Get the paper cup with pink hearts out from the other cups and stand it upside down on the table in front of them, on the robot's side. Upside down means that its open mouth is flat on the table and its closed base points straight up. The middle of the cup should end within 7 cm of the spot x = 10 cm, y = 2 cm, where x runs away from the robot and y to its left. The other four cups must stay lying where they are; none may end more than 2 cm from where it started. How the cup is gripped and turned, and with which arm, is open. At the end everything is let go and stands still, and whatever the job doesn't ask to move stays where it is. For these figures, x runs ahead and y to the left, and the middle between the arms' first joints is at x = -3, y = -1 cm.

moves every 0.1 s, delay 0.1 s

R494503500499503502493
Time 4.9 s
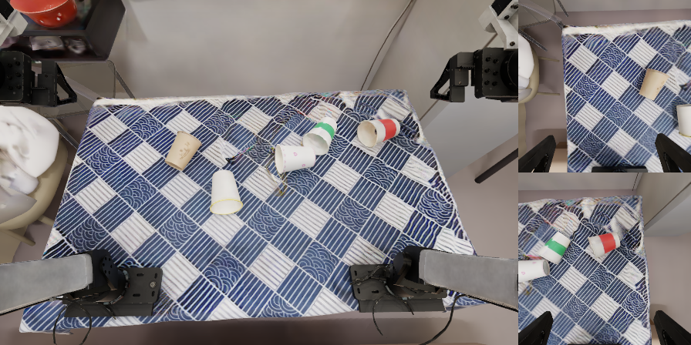C563 R589581331499589545600501500095 L412582328498590544600502500095

R488507500498505505493
R479513501497510509500
R472517501496515512500
R467519501495520514500
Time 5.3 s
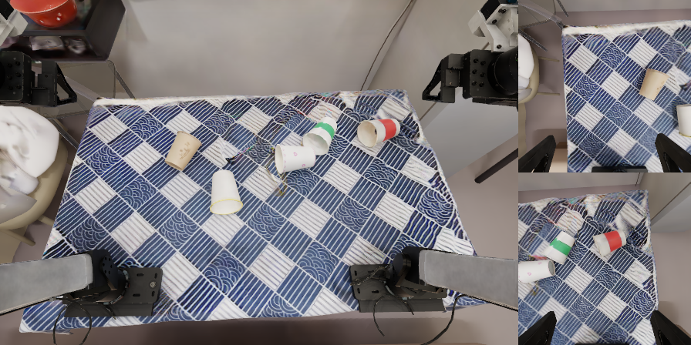C563 R584584331496590542600506497089 L412582328498590544600502500095

R465518500495523515500
R465518500494526515500
R465519501494527515500
R465520502493529514500
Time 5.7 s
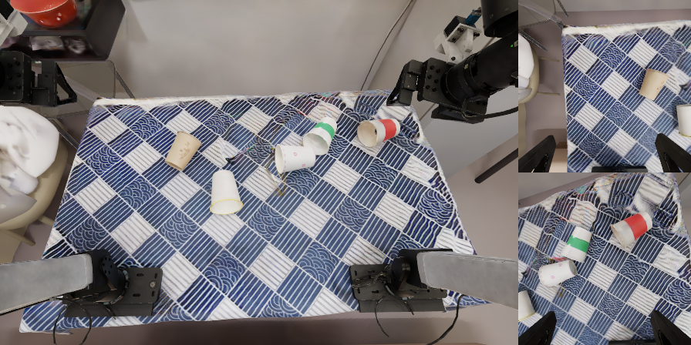C563 R570592331489593536595520477089 L412582328498590544600502500095

R466522503492529514500
R466524504491530513500
R467526505490530512500
R467527505490530511500
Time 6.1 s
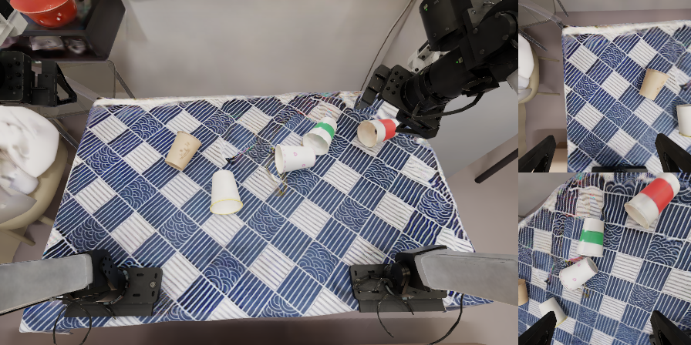C563 R557599331485594530584528454089 L412582328498590544600502500095

R467528505490530510500
R468529505489530509500
R468529505489530509500
R469530505489530508500
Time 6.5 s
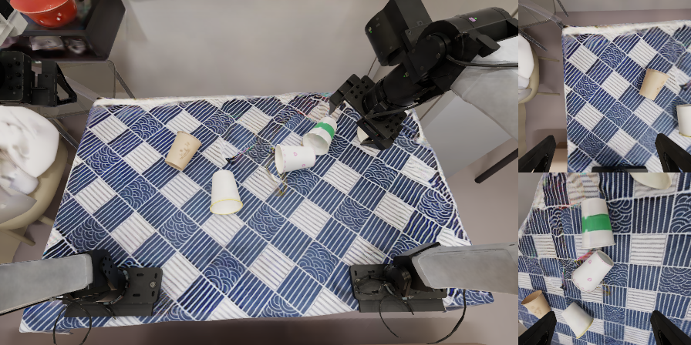C563 R547607332483595524569529434089 L412582328498590544600502500095

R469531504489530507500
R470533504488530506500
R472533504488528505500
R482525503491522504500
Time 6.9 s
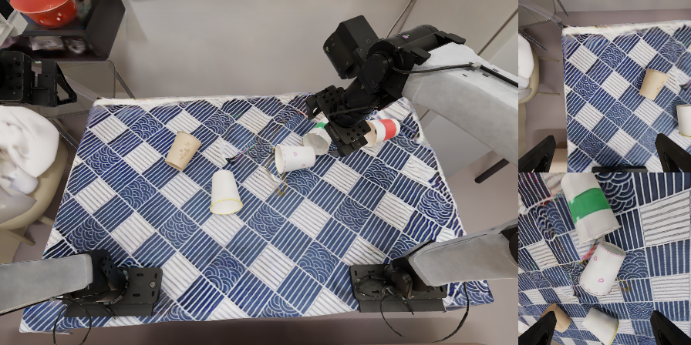C563 R537617333482597518548525416089 L412582328498590544600502500095

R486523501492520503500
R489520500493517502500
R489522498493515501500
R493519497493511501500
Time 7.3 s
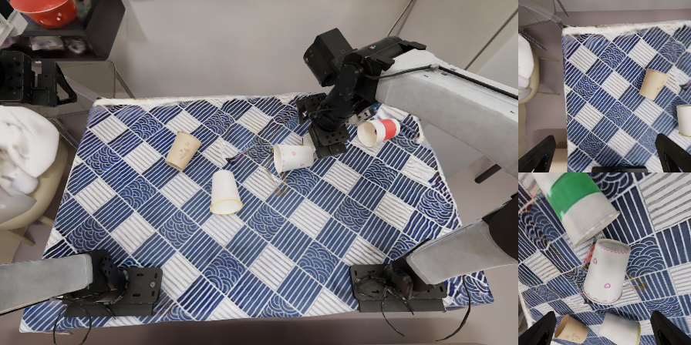C563 R531623335482597516531521407089 L412582328498590544600502500095

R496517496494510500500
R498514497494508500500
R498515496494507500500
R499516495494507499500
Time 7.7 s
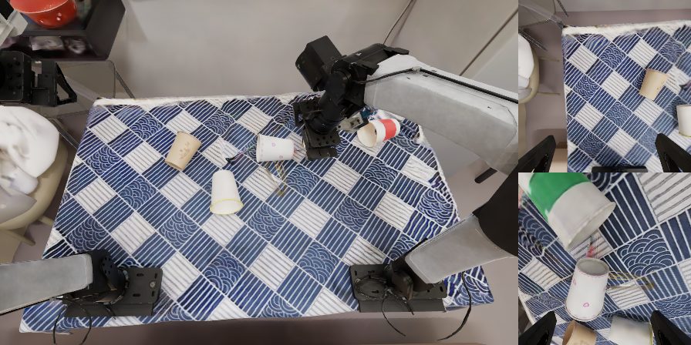C563 R529627335481597515522519404089 L412582328498590544600502500095

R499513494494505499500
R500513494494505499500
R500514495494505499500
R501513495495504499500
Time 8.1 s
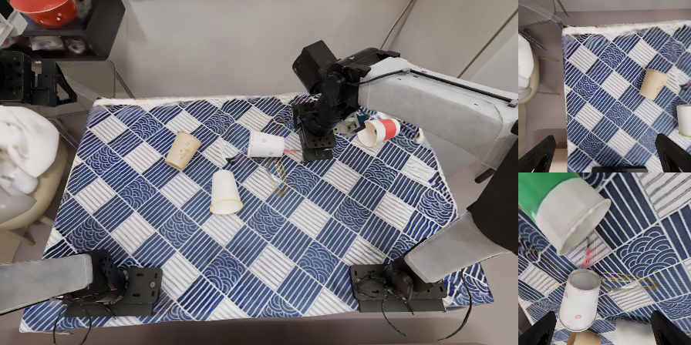C563 R528629336481597513517517403089 L412582328498590544600502500095

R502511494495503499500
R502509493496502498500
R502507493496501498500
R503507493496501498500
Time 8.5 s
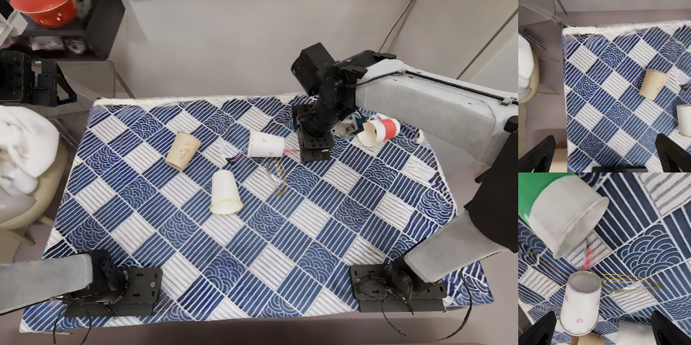C563 R528631336481597513514516402089 L412582328498590544600502500095

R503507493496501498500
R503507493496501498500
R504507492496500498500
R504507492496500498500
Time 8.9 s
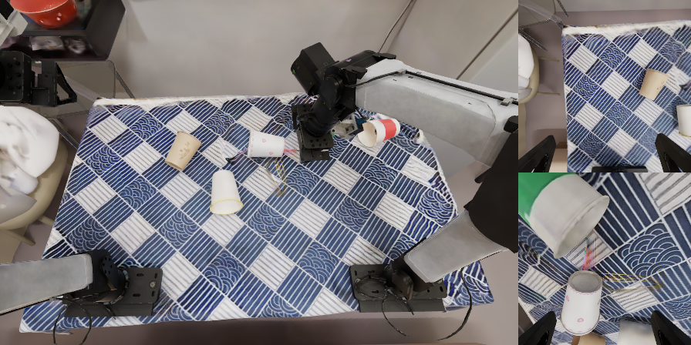C563 R528631336481597514514516402089 L412582328498590544600502500095

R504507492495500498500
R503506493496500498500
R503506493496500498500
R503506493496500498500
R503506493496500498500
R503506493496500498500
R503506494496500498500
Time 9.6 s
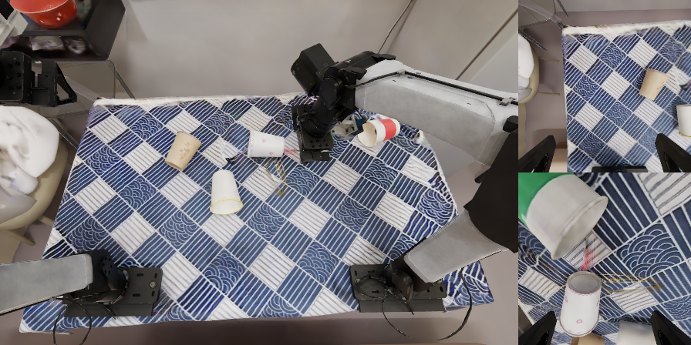C563 R528631336481597513514516402089 L412582328498590544600502500095

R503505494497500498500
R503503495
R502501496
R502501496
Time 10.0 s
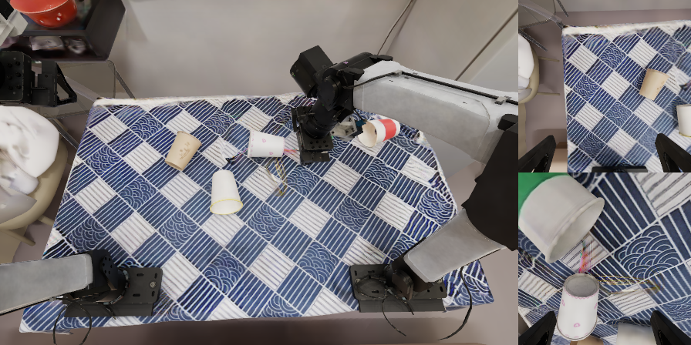C563 R528632335482598512514514402089 L412582328498590544600502500095

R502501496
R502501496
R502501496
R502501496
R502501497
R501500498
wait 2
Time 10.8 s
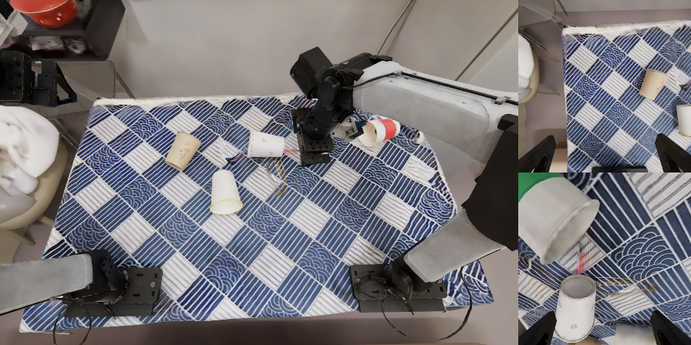C563 R528632335483598510514513402089 L412582328498590544600502500095

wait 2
R498495502501492499500
R496491504503484498500
R496490504507466496500
R496491505510450495500
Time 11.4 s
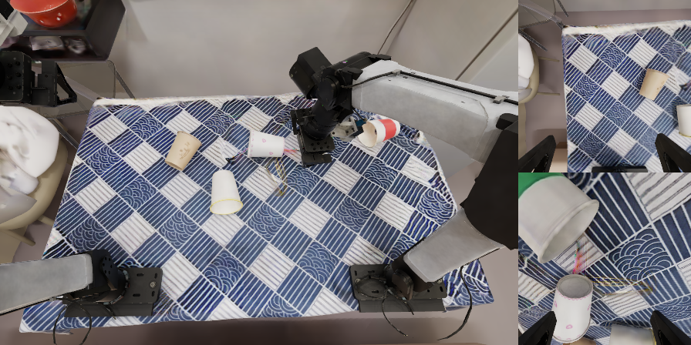C563 R528632334483598509525513404089 L412582328498590544600502500095

R498494504513435494500
R498494505514426493500
R498494506516420492500
R498494506516418492500
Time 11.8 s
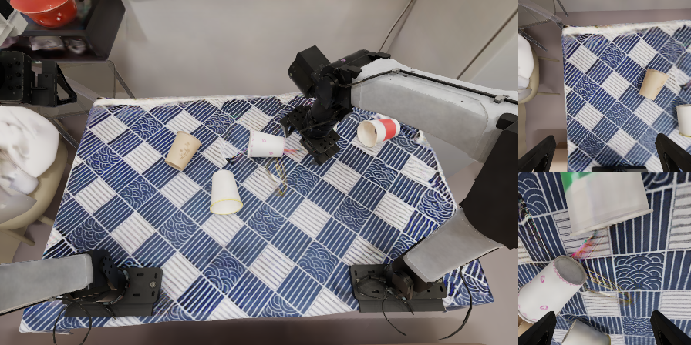C563 R528632334484598508571517432088 L412582328498590544600502500095

R497494506517416492500
R497494507517415492500
R497494507517415493500
R497494507517415493500
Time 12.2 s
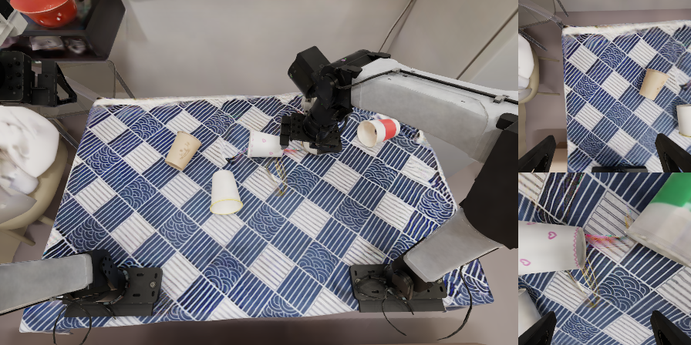C563 R528631334485599508599515504088 L412582328498590544600502500095

R497494507517415493500
R496494507517415493500
R496494507516422493500
R497494507515429494500
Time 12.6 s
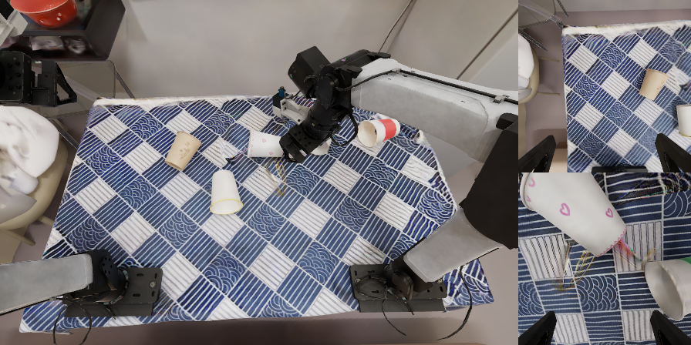C563 R527631334485599509566503575088 L412582328498590544600502500095

R492494511513449504500
R487495514510466514500
R480496516506478522500
R477497519505484527500
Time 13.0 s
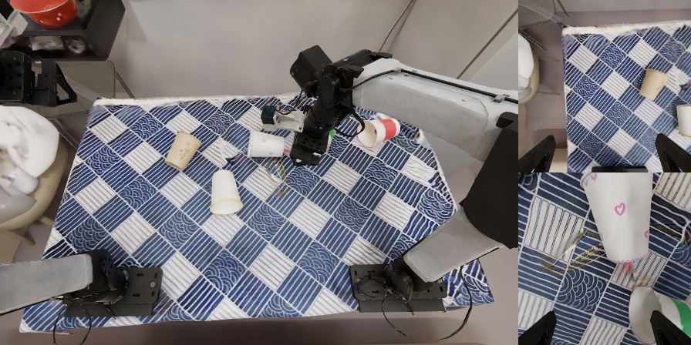C563 R526632335480598509524496597088 L412582328498590544600502500095

R471494520504487528500
R470495519504489528500
R472495516503490524500
R476495514503492521500
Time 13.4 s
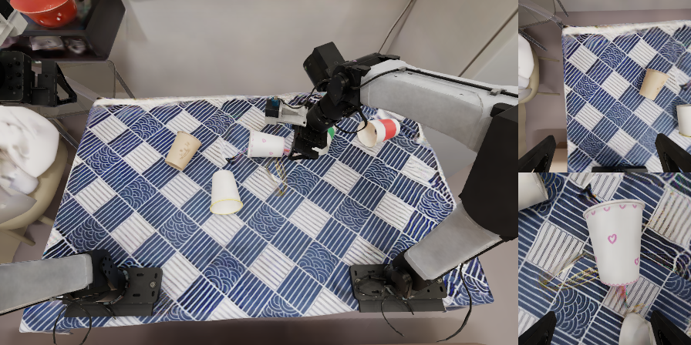C563 R521632340457590507515500599088 L412582328498590544600502500095

R479494513503493519500
R481494512503494517500
R484494511503494516500
R487495509502495513500
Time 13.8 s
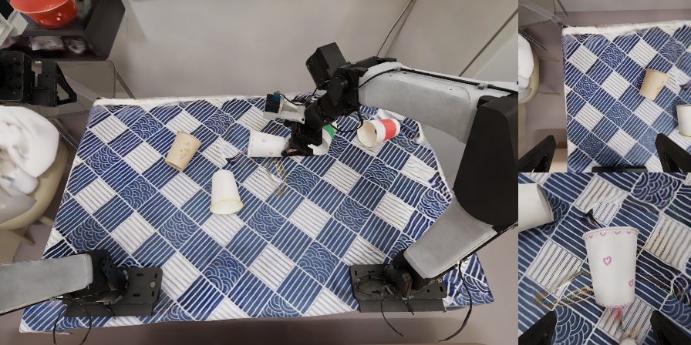C563 R517632342447585506511500599088 L412582328498590544600502500095

R488495508502496513500
R488495509502496513500
R489494508502496512500
R492495507502497509500
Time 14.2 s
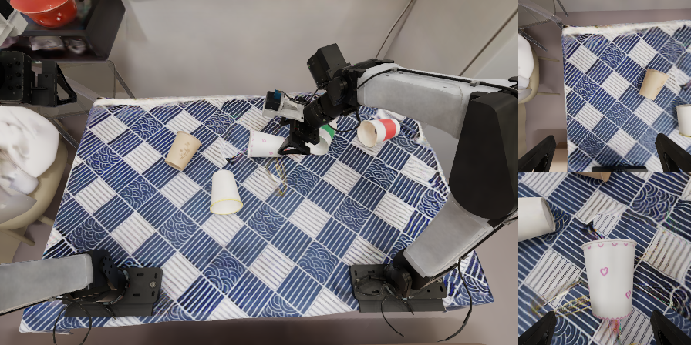C563 R515632344440580504509501600088 L412582328498590544600502500095

R493494505503497508500
R494493504503498507500
R495494504502498506500
R496494504502498505500
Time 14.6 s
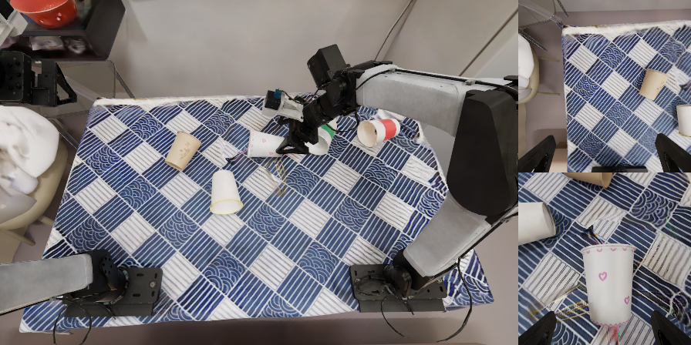C563 R514633344438578504508501600088 L412582328498590544600502500095

R496494504502498505500
R496493504502498505500
R496493504502498505500
R496494504502498505500
R496493504502498505500
R496493504502498505500
R496494504502498505500
R496493504502498505500
R496493504502498505500
R496493504502498505500
R496494504502498505500
R496493504502498505500
R497494505502499504500
R497495505502499504500
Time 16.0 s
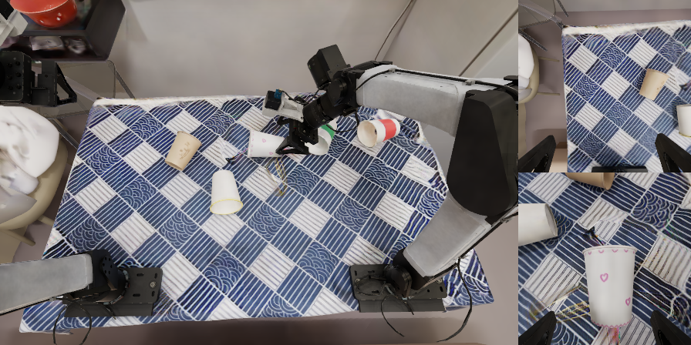C563 R514632344437578503507501600088 L412582328498590544600502500095

R497495505502499504500
R497495505502499504500
R497495505502499504500
R498495505502499503500
R498495505502499503500
R498495505502499503500
R494501509504500504500
R491507514505500505500
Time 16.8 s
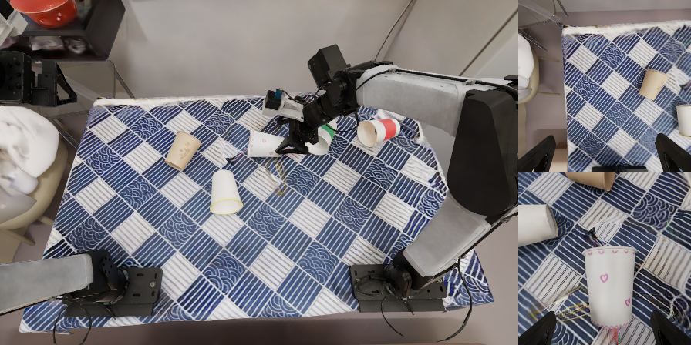C563 R513632344437577503507501600088 L412582328498590544600502500095

R488518513504500504500
R489526507502500503500
R489526503
R490520502500500502500
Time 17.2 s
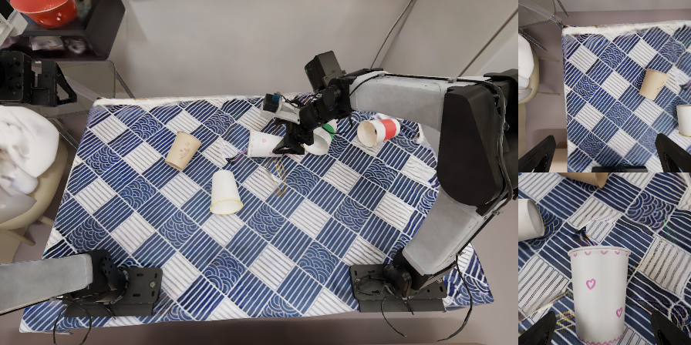C563 R512638347435576505507499600088 L412582328498590544600502500095

R490514502
R491511502
R493510500
R494508500
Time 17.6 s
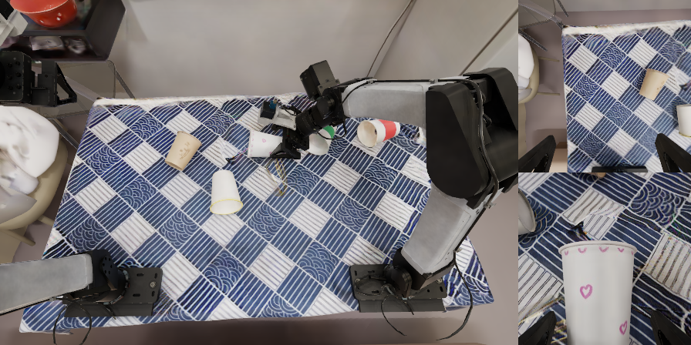C563 R510643347435576505507499600088 L412582328498590544600502500095

R494508499
R494508499499500501500
R495509498
R495508498
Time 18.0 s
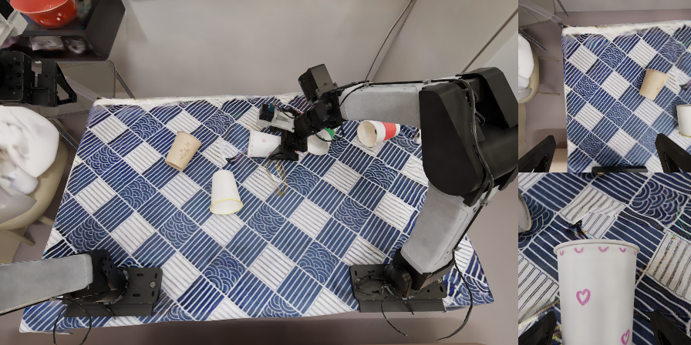C563 R510646347435576505506499600088 L412582328498590544600502500095

R496506498
R496504498500500501495
R496504498499500501495
R496503498499500501494
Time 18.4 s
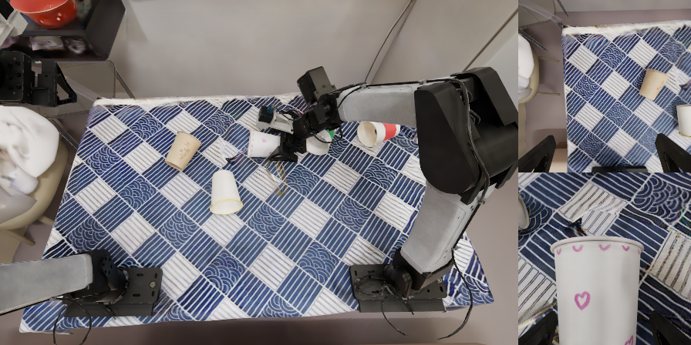C563 R509647347435576505506499600085 L412582328498590544600502500095

R497502498499500501494
R496501498500500501494
R497501499500500501494
R497501499500500501494
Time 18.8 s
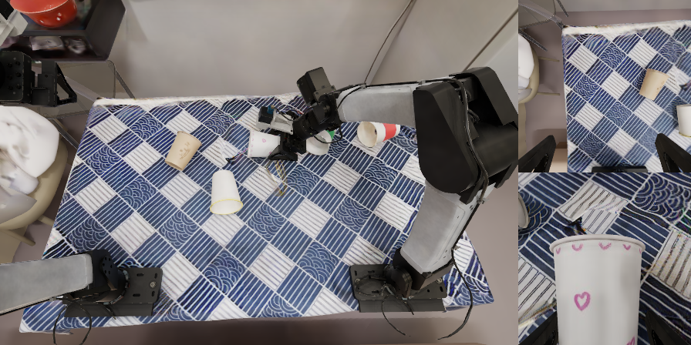C563 R509647347435576505506499600077 L412582328498590544600502500095

R497501498500500501494
R497501498500500501494
R497501498499500501494
R497501499499500501494
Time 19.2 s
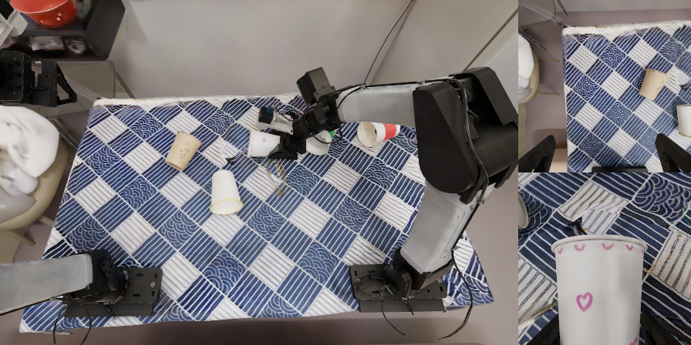C563 R509647347435576505506499600069 L412582328498590544600502500095

R497501499500500501494
R497501499500500501494
R497501499499500501494
R497501499500500501494
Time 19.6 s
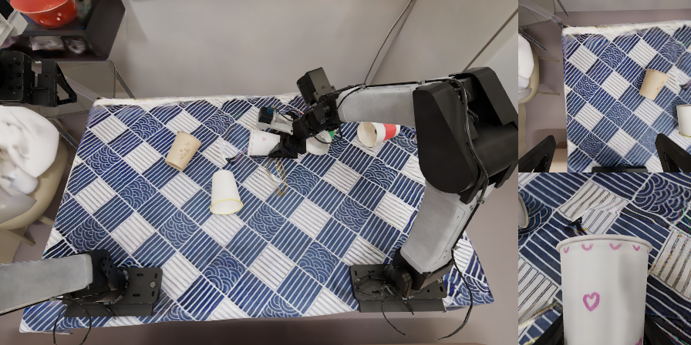C563 R509647347435576505506499600063 L412582328498590544600502500095

R497501499500500501495
R497501499499500501507
R497501499
R497501499
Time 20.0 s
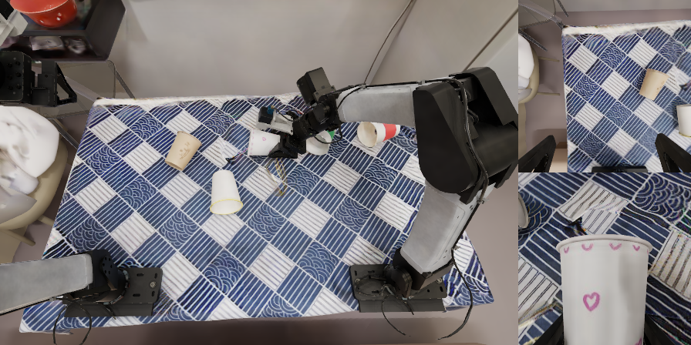C563 R509647347435576505506499600063 L412582328498590544600502500095

R497501499
R497501499
R497501499
R497501499
R497501499
R498501499
